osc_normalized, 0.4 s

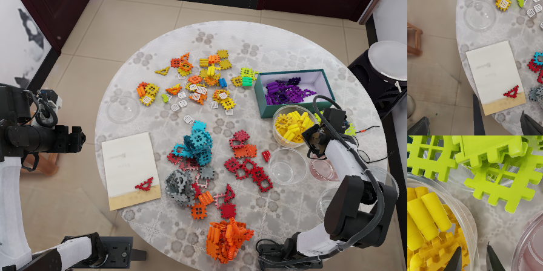R 388 -423 87, 44 -18 -88, -77 -57 -27, 23. L 272 346 314, 45 -2 -89, -1 -100 2, 92. Camera -17 -10 927, 44 -2 -90, 1 -100 2

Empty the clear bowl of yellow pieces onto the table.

[-0.001, 0.001, 0.004, 0.000, 0.000, 0.000, 0.52, 0.000, 0.000, 0.000, 0.000, 0.000, 0.000, -1.00]
